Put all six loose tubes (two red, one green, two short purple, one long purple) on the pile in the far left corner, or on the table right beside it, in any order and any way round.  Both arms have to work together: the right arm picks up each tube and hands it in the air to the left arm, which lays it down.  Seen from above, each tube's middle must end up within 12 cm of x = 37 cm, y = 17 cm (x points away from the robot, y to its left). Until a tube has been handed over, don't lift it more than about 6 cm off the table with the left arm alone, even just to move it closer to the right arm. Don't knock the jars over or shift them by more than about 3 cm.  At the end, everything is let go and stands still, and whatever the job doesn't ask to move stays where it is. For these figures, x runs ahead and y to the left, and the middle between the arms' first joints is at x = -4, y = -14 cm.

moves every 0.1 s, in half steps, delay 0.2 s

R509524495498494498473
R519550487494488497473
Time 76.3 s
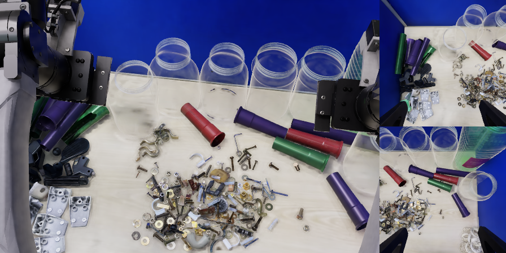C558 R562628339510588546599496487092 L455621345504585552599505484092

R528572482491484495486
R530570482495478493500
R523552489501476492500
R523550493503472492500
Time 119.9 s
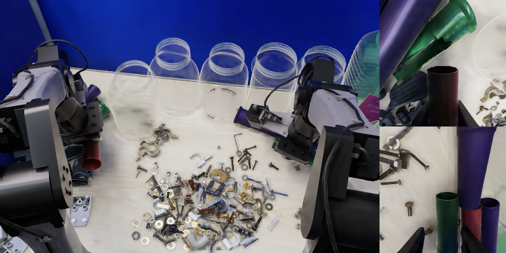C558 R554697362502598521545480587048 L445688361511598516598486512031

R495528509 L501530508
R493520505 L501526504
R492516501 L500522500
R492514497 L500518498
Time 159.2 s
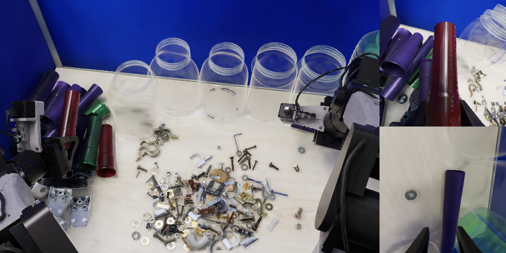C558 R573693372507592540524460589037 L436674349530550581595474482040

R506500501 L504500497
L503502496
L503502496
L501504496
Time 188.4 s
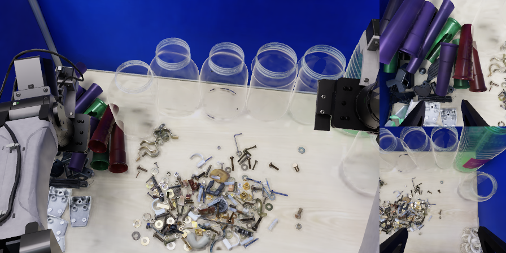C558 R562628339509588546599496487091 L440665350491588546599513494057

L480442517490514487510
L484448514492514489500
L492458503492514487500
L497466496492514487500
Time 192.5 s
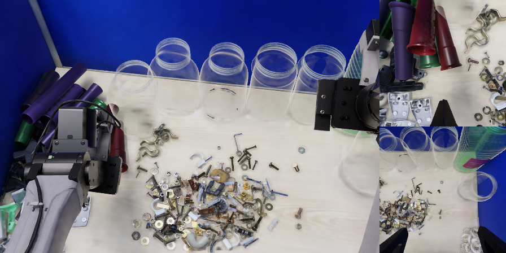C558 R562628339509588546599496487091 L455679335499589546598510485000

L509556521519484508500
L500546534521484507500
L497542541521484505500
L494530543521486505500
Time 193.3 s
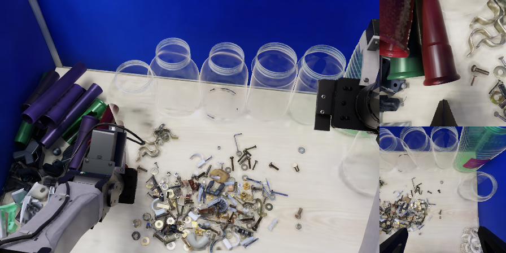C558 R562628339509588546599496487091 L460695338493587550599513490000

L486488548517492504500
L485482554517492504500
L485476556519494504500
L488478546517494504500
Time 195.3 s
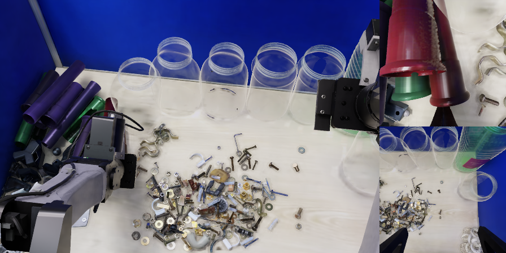C558 R562628339509588546599496487091 L459696346492585552599514493000

L496496503506498501500
hold
hold
hold
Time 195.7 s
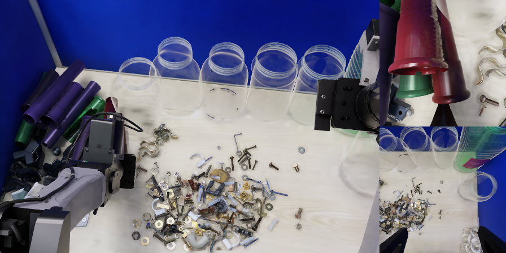C558 R562628339509588546599496487091 L458696346491583555599515494000

hold
hold
hold
hold
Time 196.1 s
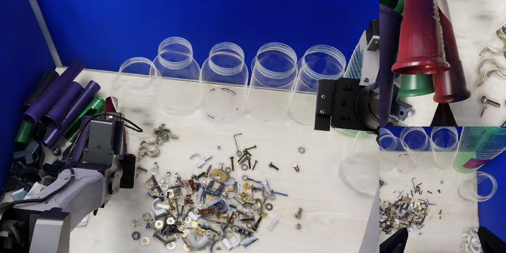C558 R562628339509588546599496487091 L458696346490583555599515494000

L502496486
L503492475
L499470464
L498454454492500501500
L488444453484502500500
L479436462478504501500
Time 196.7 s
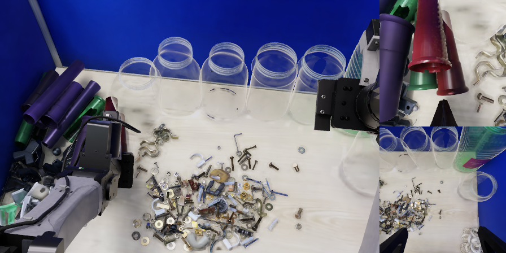C558 R562628339509588546599496487091 L458691345490579560599515496000

L476438473478506499500
L470442484475510497500
L470446488473514495500
L469442498475518493500
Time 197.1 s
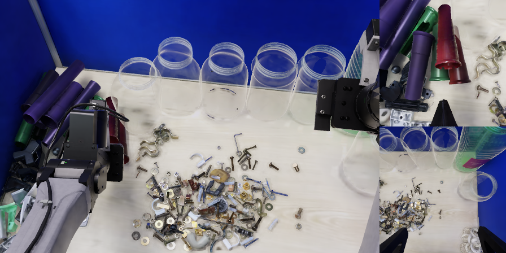C558 R562628339509588546599496487091 L453679343488579559599516499000

L487468496477518493500
L488474500477520491540
L484474504474520489540
L470456520476518489540
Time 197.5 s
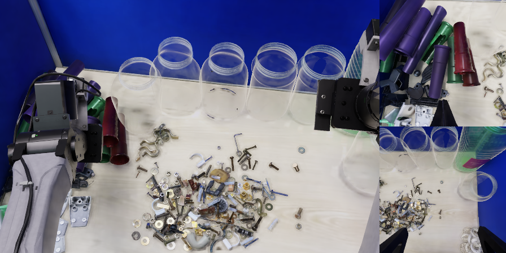C558 R562628339509588546599496487091 L446668346488581557599516499000

L485466512482518488540
L489468508480520488540
L488472504478520487526
L481464513478518487510
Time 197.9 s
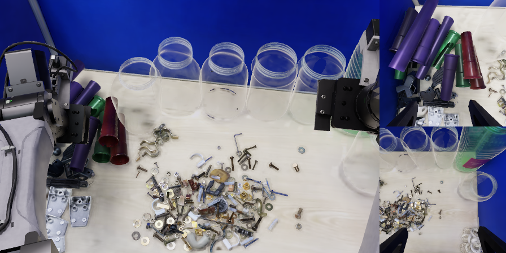C558 R562628339509588546599496487091 L439661351491585552599514495074

L487468510482516486500
L498478498482516486500
L503486492482516484500
L505490489482514484500
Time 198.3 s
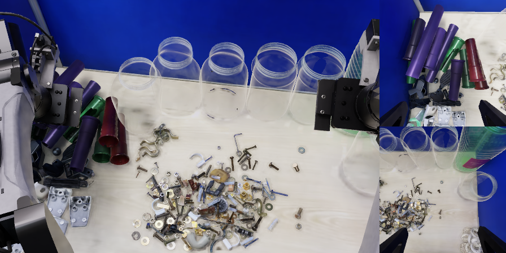C558 R562628339509588546599496487091 L434653356493587549599513491092

L505492491484512486500
L509496489484512486500
L509496491486512486500
L507496491486510486500
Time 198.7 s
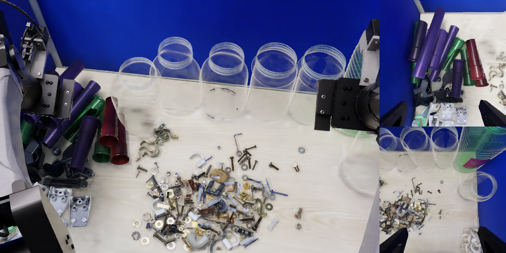C558 R562628339509588546599496487091 L431649357496588547599511488092

L505494493486510488500
L509498491488510487500
L511502491488508487500
L515508488488508487500
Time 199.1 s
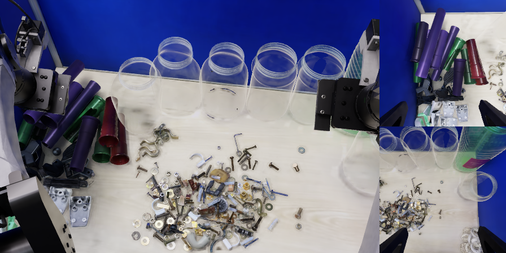C558 R562628339509588546599496487091 L430647358496589545599511487092

L515508490490508487500
L513508490490508487500
L513508492490508487500
L511506492492506489500
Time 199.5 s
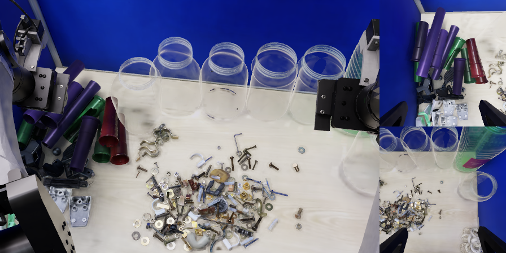C558 R562628339509588546599496487091 L430647357497590544598510486092

L511506492495504493500
L509502493497502494500
L503500496
hold
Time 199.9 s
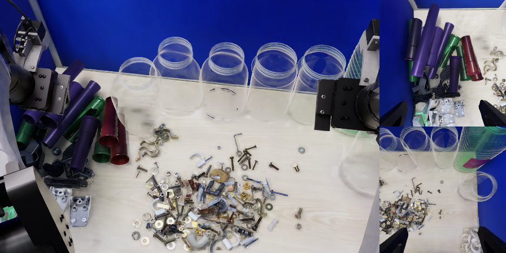C558 R562628339509588546599496487091 L431648357503591542598505483092

hold
hold
hold
hold
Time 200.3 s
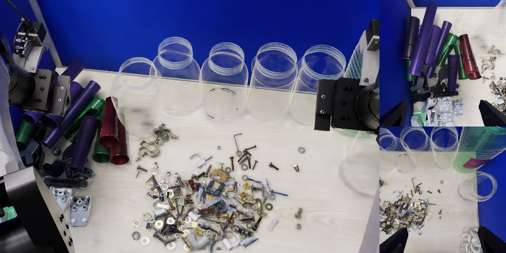C558 R562628339509588546599496487091 L431648356504591541598503483092

hold
hold
hold
hold
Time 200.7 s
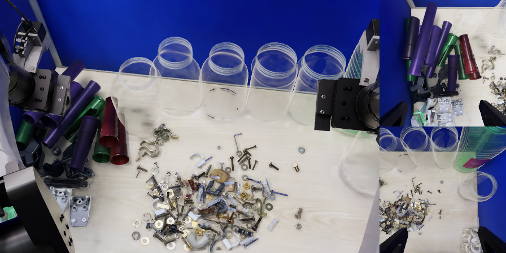C558 R562628339509588546599496487091 L431648356504591541598503483092

hold
hold
hold
hold
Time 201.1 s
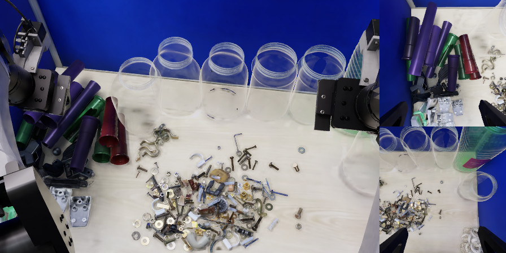C558 R562628339509588546599496487091 L431648356504591541598503483092

hold
hold
hold
hold
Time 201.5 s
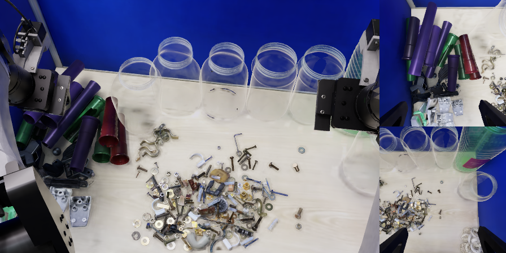C558 R562628339509588546599496487091 L431648356504591541598503483092

done
